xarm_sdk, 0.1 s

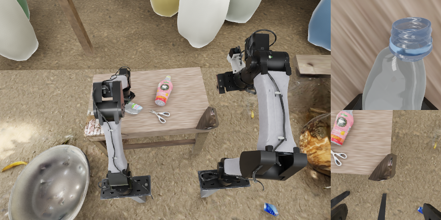R 280 -233 842, 43 5 -90, 6 -100 -2, 92. L 456 244 512, 12 21 -97, 80 -60 -3, 64. Camera -135 32 1394, 52 -2 -86, -8 -100 -2
right.set_servo_cartesian([280.1, -233.3, 842.0, -178.5, -25.6, 3.0])
right.set_gripper_position(850)
left.set_servo_cartesian([456.3, 243.6, 512.2, -178.2, -13.6, 52.7])
left.set_gripper_position(587)

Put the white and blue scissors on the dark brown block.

right.set_servo_cartesian([290.3, -202.3, 821.7, -180.2, -26.0, 9.6])
left.set_servo_cartesian([452.4, 256.3, 553.8, -178.8, -14.0, 47.4])
left.set_gripper_position(544)
